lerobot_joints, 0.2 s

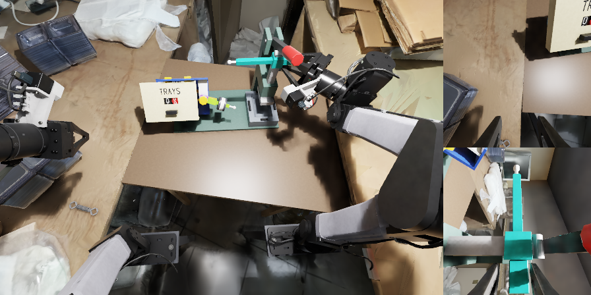R joints -16 94 49 42 -63 -94, 432 -195 237, 68 73 -1, 1 1 100, 35. L joints 32 65 71 -70 21 36, 241 318 228, 53 -7 -85, -14 -99 0, 40. Camera 32 10 599, 41 -4 -91, -6 -100 1
{"right_j1.pos": -16.0, "right_j2.pos": 94.5, "right_j3.pos": 49.2, "right_j4.pos": 42.1, "right_j5.pos": -63.4, "right_j6.pos": -93.9, "right_grip.pos": 38, "left_j1.pos": 32.0, "left_j2.pos": 65.0, "left_j3.pos": 71.3, "left_j4.pos": -69.6, "left_j5.pos": 20.6, "left_j6.pos": 35.6, "left_grip.pos": 43}

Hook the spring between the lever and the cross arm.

{"right_j1.pos": -16.0, "right_j2.pos": 93.9, "right_j3.pos": 48.9, "right_j4.pos": 42.1, "right_j5.pos": -62.2, "right_j6.pos": -93.8, "right_grip.pos": 40, "left_j1.pos": 32.0, "left_j2.pos": 65.0, "left_j3.pos": 71.3, "left_j4.pos": -69.6, "left_j5.pos": 20.6, "left_j6.pos": 35.6, "left_grip.pos": 44}
